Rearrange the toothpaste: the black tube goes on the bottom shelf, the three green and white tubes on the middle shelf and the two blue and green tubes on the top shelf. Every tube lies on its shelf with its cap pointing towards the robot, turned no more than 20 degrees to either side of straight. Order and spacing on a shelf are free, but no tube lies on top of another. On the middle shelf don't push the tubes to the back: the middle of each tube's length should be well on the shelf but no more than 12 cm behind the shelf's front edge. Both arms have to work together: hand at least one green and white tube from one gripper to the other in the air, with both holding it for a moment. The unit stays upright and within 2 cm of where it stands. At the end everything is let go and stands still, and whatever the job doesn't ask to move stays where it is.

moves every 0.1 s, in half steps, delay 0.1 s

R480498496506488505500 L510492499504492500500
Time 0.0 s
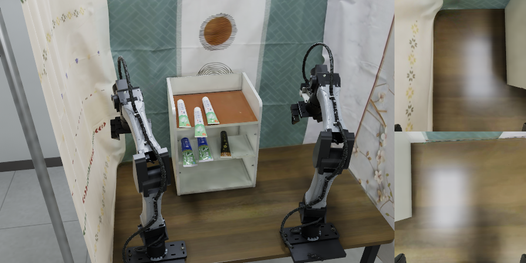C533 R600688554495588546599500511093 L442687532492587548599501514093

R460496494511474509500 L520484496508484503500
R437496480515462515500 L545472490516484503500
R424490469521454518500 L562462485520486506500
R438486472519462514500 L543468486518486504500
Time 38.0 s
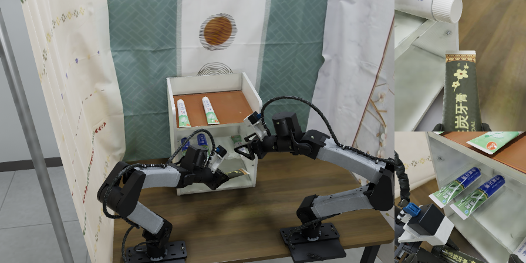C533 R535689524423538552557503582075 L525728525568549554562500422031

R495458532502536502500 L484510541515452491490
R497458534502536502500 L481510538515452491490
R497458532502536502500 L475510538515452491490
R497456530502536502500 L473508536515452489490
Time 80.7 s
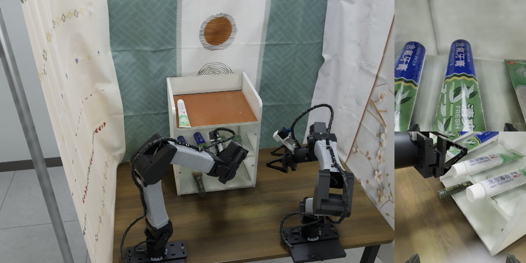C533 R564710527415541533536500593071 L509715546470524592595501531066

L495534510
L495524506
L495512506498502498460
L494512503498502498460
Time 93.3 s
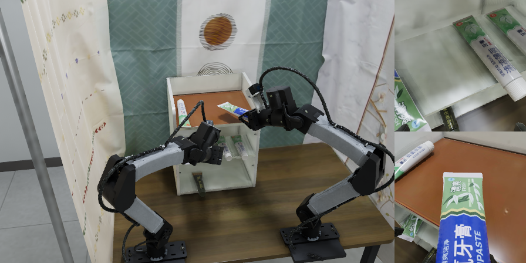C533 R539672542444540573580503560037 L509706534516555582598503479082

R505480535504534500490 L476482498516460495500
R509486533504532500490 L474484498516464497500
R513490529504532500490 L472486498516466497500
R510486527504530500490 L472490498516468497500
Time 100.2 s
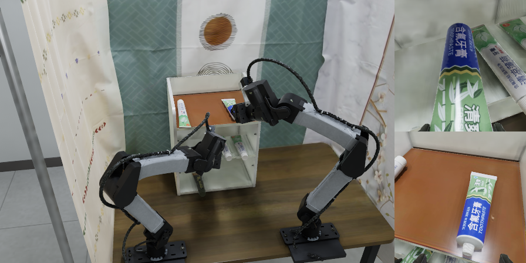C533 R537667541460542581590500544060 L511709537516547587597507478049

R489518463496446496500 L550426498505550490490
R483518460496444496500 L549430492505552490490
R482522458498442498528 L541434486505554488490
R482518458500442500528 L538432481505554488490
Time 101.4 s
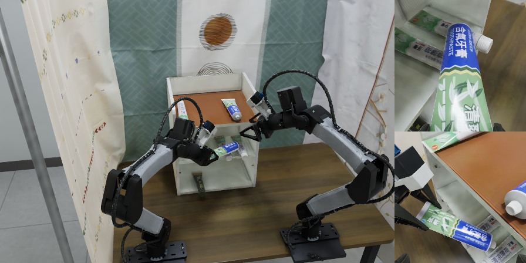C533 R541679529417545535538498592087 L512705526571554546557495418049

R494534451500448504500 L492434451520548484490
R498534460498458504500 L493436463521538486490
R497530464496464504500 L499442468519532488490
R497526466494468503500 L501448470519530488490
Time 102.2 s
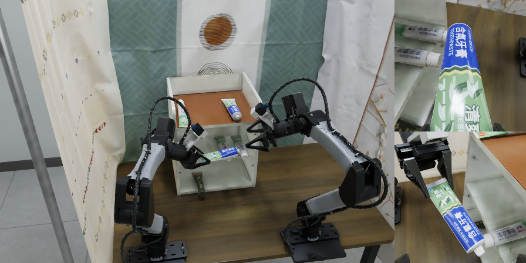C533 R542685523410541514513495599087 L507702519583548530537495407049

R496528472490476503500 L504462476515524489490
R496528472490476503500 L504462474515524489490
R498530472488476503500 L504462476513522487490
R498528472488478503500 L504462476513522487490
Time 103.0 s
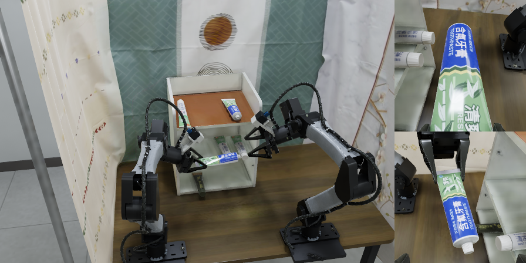C533 R542692520408540499496494600087 L506703514588544519523496403049

R498522474486484503500 L507464485511514489490
R498520474486484503500 L507466487509514489490
R498520474484486505500 L507466487509514487490
R498520476484486505500 L507466489507514487490
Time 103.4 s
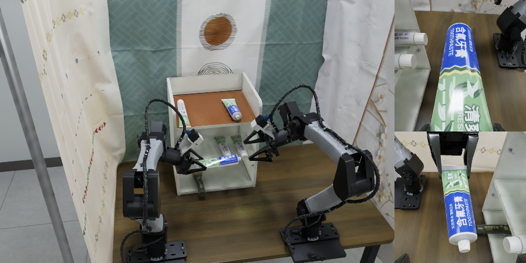C533 R541695518408539493490494599087 L505704513589542515518496402049

R498516478484488503500 L507464489509510489490
R500508480484492503500 L507462491509508489490
R500504482484494503500 L509460493509506489490
R500502482484494503500 L509460493507506489490
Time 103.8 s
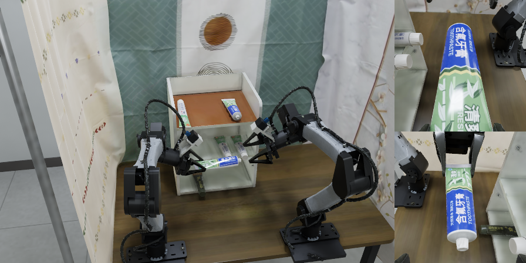C533 R541696518408539490487494599087 L505704512590542513516497401049

R500502482484494503500 L508460495507506489490
R500504482484496503500 L507466495507504491490
R499502486486496501500 L505480494503502494490
R501502490490498501500 L502492496
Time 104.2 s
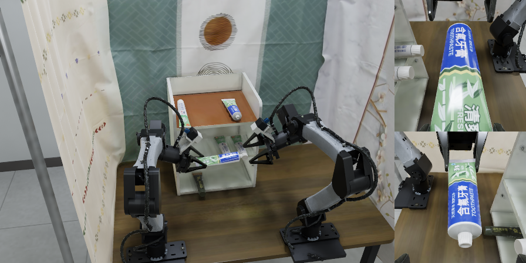C533 R541696516408538487486498599087 L506700511592537513514499401049

R501500494494498499500
hold
hold
hold
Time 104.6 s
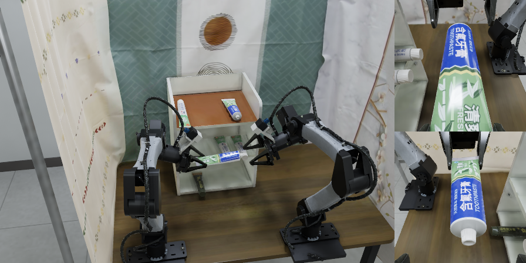C533 R541697515409538485485502599087 L506699511592537512513499401049

R500496504
R500496504
R500496504
R500496502
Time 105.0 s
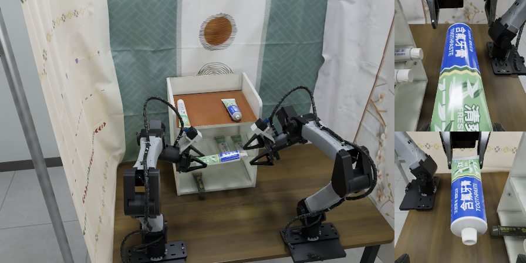C533 R541697515409538485485502599087 L506699511592537512514499401049

R500496502
hold
hold
hold
hold
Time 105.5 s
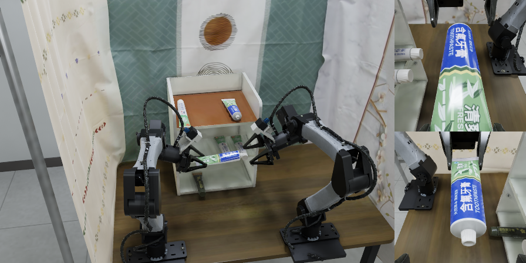C533 R541696516408537485485501599087 L506699511592536513514498401049

hold
R485500509502504500500 L509500509502498500490
R471500515504508500500 L519498518502496502490
R463506511504506500500 L527498516
R463514505 L527504512
R469518505498506498500 L525508510500496502490
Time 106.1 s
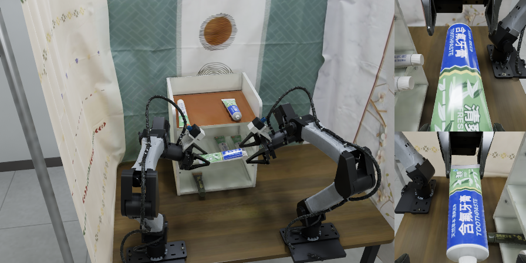C533 R537696515408536486484498599087 L510697512593536512513500401049

R475518506498506498500 L521514510
R482516504 L519516508498498502490
R486516501498504498500 L518518506
R490514501498502498474 L510516505
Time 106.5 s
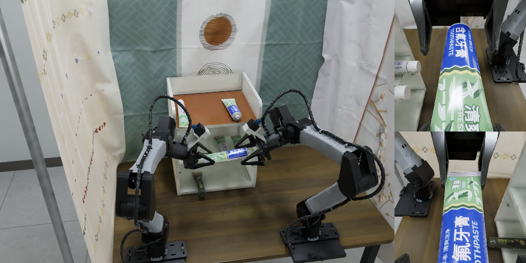C533 R533697515408536486484499599081 L514697512593536510512498401049

R496514504498504496474 L504516504
R498514504498504496486 L499514506
R498514502 L499516506
R498514502 L500516504
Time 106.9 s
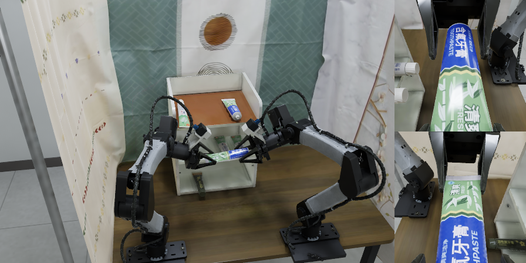C533 R533697515408537486484498599062 L514697512593535511513498401049

R498514502 L500516504
R498514502498502498460 L500514504
R500510502498502498460 L500506502
R500504500500500500460
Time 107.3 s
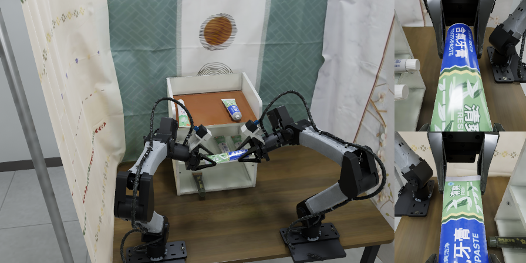C533 R533698515408537486485499599038 L514699512592536512514498401049

R500502500500500500463
R500502500500500500463
R500502500500500500463
hold
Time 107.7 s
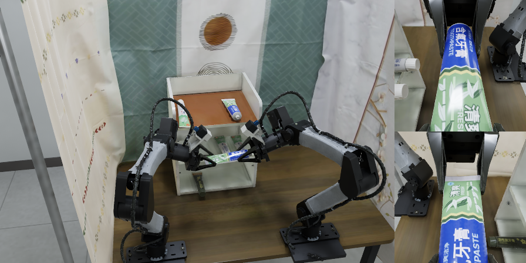C533 R533698515408537486485499599038 L514699512592537512514498401049

hold
L500500502502502500526
L500500502502502500526
L500500502502500500523
R500494498
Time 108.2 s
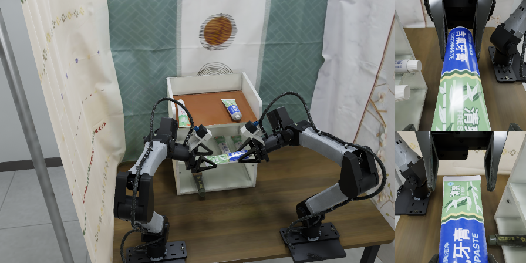C533 R533699516409538487486500599038 L514698513592536513514501401074

R498492498 L500504498
R498492498 L500504498
R498492498 L500504498
R516500495492500497490 L485508485496504502514
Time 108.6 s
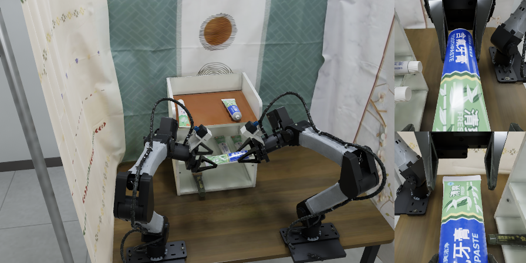C533 R533699516409538487486500599038 L514698513592536513513501401074

R533506495485504493490 L472510473498510502514
R536478505489516493490 L463510483496504502508
R531442517498526496490 L462500497496496498500
R517438514504522500490 L474494500
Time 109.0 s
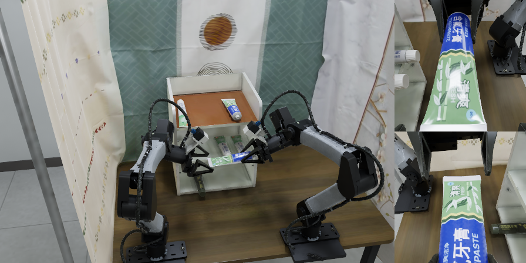C533 R537698517409541491493506600038 L509702512591539513514499401088

R512428523506530499490 L482488494498496496500
R507430531502540496490 L489488493498496496500
R503442532502536496490 L491486493500496496500
R499432534504542498490 L491484491500494496500
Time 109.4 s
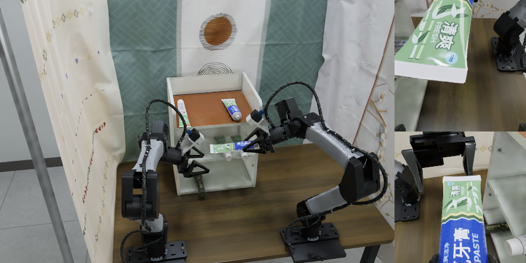C533 R538688519409542504506504600038 L507702512590540516518499402088

R496426542506548499490 L491486489500494496500
R492414549508554501490 L491490487498492496500
R489408559510558503490 L489494487494492497500
R488422569508560505490 L491500485492492497482
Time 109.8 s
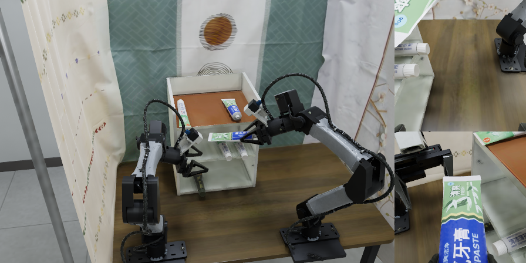C533 R535678521413544520524502597038 L506700511590539520520503402088

R485432575508562505490 L491504487490490499482
R485444577508564505490 L491504485490490499490
R485446579507564507490 L491504487490488499500
R487448579509564509490 L489508489490488499500
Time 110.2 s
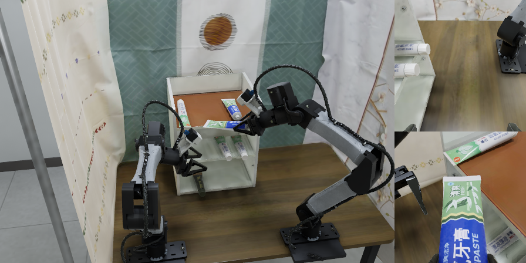C533 R530674529422548541547501588038 L505699509589538523524503403070

R489442577511566511490 L489510489490488501500
R486444573511564511490 L489510491490488501500
R486446571513564511490 L491510489490490501500
R486452569513564513490 L491512491490488501500
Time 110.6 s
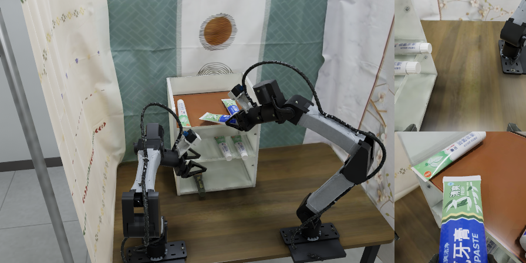C533 R525672535433550556564500577038 L504698507589539526527503404070

R488456565513564513490 L491512491490488501500
R485458559513560513490 L491508491492488501500
R481460553513554513490 L491508491492490499500
R490464545513548513490 L491510493492490499500
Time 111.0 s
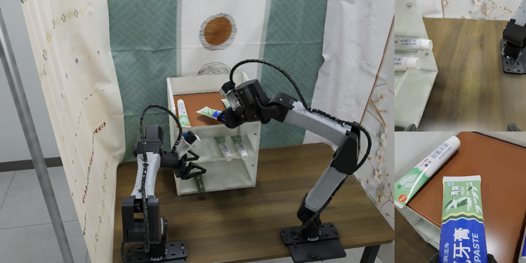C533 R519671540448549570579498561038 L503698506587539529530503405070

R498470540513544513490 L493510493492492499500
R507470537511540511490 L493510493492492499500
R507470535511538511490 L492510495492492499500
R507472535511538509490 L492510495492492501500
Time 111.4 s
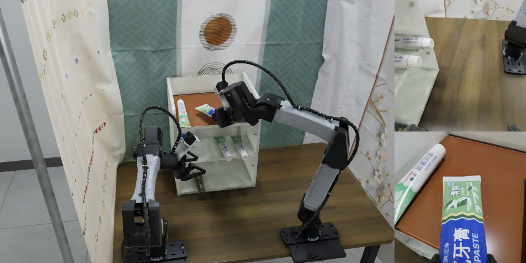C533 R516672544457547577587498549038 L503699505587539531532503405070

R507480531511536507490 L494510495492492501500
R507484531511536507490 L494508495492492501500
R509486531511536507490 L495508493494492499500
R509484531511534507490 L495508493494492499500
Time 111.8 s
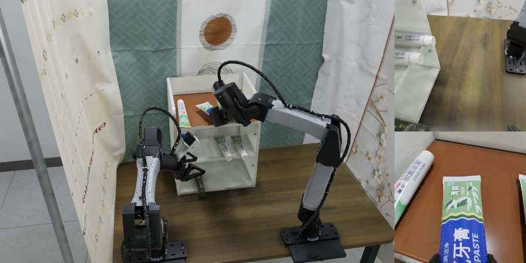C533 R514673547468547582593498538038 L502699504586540533535503406070

R511484529511534507490 L495510493494494499500
R512484527512532505490 L494508495494494499500
R512484527512530505490 L494510497494494499500
R512484525512528503490 L494508497494494499500
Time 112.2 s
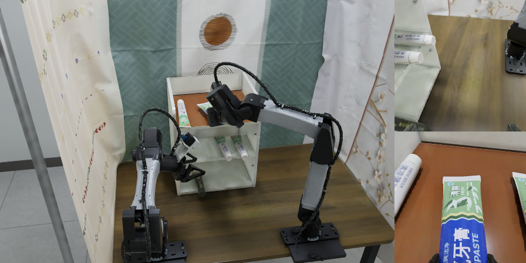C533 R514675550476546585596498528038 L502699504585540534536503407070

R514484525512526503490 L494508495494494499500
R514486523512526503490 L494508495494494499500
R514486523512526503490 L494508495494494499500
R514484519512522501490 L494508497494494499500
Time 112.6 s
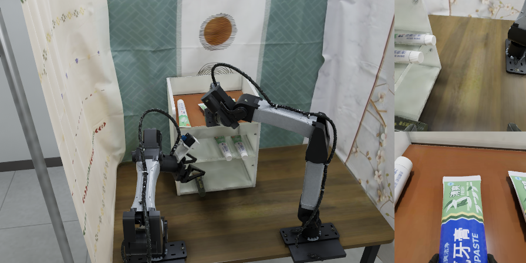C533 R513677551481546587598498522038 L502699503585540535536503407070

R515480515512518501490 L496510500494494499500
R517476514512514501490 L496510500494494499500
R515474511512514503490 L496508500494496499500
R515474511512512503490 L496504502
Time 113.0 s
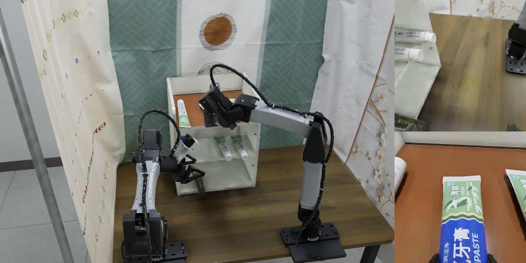C533 R513677552483545588598498520038 L501699503585540535538502407070

R513478511510512501490
R509486509508508501490
R505492507506506501490
R502498502
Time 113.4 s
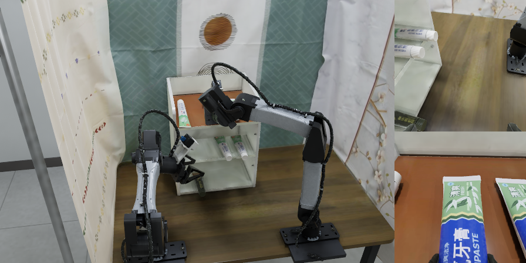C533 R515674553487541590599498515038 L501700503584541536539501408070

hold
hold
R496504500
R496504500
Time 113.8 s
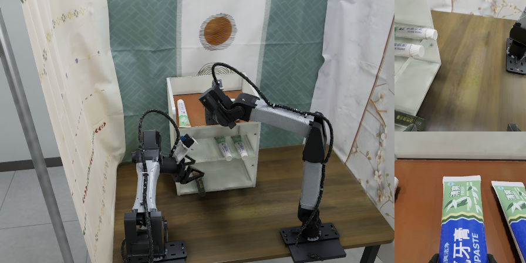C533 R515673554488540591599498514038 L501700503584541535539500408070

R498504500
R498506500
R498506498
R498506500
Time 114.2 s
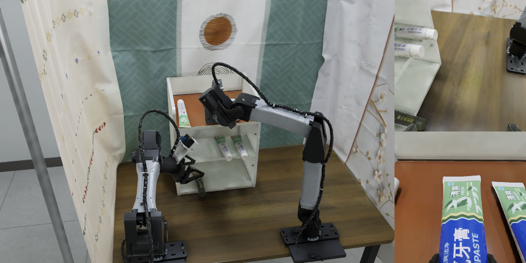C533 R515673554488540591599498514038 L501700503584541535539500408070

R498506500
R498506500
R498506500
R498504500
R500502498
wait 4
R497510510498498502490
R492518521498498504490
